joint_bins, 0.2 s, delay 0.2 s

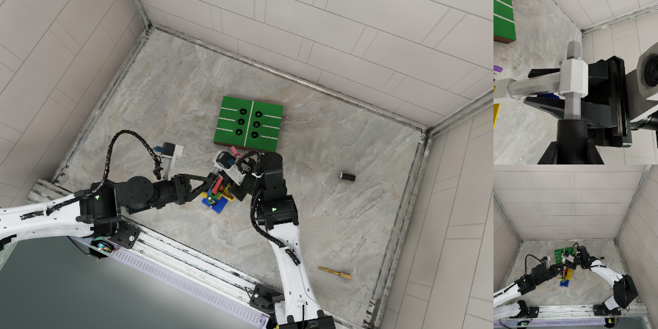R joints 33 86 64 -17 -41 -27, 284 8 230, 14 86 -48, -99 17 1, 24. L joints -53 59 46 -9 -8 -72, 228 25 276, 65 -67 -37, -3 -51 86, 21. Camera 128 -128 1012, 24 10 -97, 40 -92 0

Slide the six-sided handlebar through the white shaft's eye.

129 128 127 129 127 128 60 131 131 128 134 130 130 0
